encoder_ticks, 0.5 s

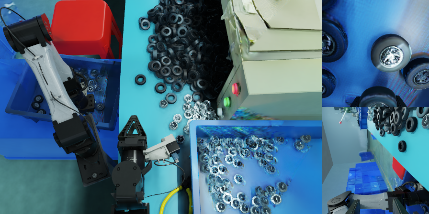R joints 71 104 35 58 2 90, 155 210 135, 34 92 -19, -7 -17 -98, 39. L joints 92 150 45 13 1 13, -6 468 -234, 3 -3 -100, 98 -19 3, 38. Camera 142 -8 744, 14 36 -92, 93 -37 0
2860,3230,2452,2703,2066,3076,39,3099,3756,2563,2198,2063,2198,38

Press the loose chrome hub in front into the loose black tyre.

2863,3226,2446,2697,2070,3079,40,3112,3772,2576,2212,2049,2205,26
